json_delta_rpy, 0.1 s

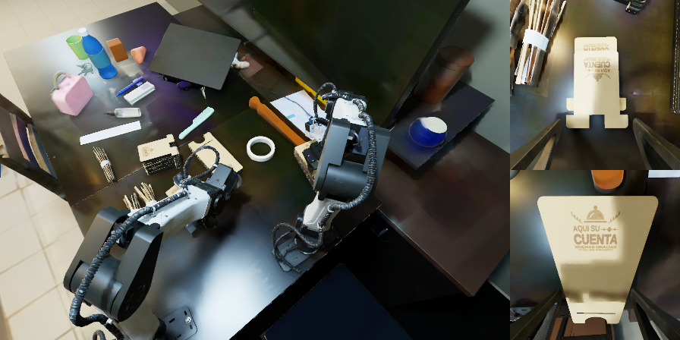R 164 -409 77, -1 1 -100, -8 -100 -1, 94. L 254 -10 26, 48 14 -87, 27 -96 -1, 94. Camera -111 23 767, 45 -29 -85, -53 -85 1

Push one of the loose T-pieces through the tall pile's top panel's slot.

{"right": {"position": {"x": -0.4, "y": 0.0, "z": -0.1}}}
